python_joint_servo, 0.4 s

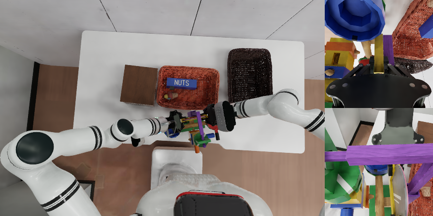R joints 65 71 30 81 119 -55 114, 309 -56 175, -12 48 -87, 97 23 0, 14. L joints -76 -58 5 -113 -15 -1 -71, 288 34 193, 14 -62 -77, 97 23 -1, 14. Camera 275 115 955, 8 1 -100, 5 -100 -1
right.servo_j([1.126, 1.240, 0.526, 1.408, 2.077, -0.964, 1.994])
right.gripper.move(0.014)
left.servo_j([-1.335, -1.005, 0.080, -1.964, -0.267, -0.014, -1.239])
left.gripper.move(0.014)

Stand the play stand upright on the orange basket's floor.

right.servo_j([1.192, 1.135, 0.586, 1.460, 2.141, -1.047, 2.048])
right.gripper.move(0.000)
left.servo_j([-1.537, -0.852, 0.162, -2.039, -0.337, -0.109, -1.313])
left.gripper.move(0.000)
